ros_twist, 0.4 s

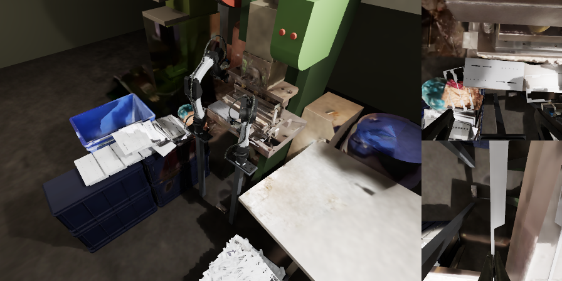R 195 -42 7, -1 14 -99, 100 7 0, 3. L 276 247 318, 47 0 -88, 1 -100 1, 93. Camera -800 -731 1170, 49 50 -71, 71 -70 0

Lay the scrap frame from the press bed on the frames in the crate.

right_twist: {linear: {x: -0.014, y: -0.006, z: 0.055}, angular: {x: -0.02, y: 0.00, z: 0.00}}
right_gripper: {position: 0.000}
left_twist: {linear: {x: 0.000, y: 0.000, z: 0.000}, angular: {x: 0.00, y: 0.00, z: 0.00}}
left_gripper: {position: 0.093}
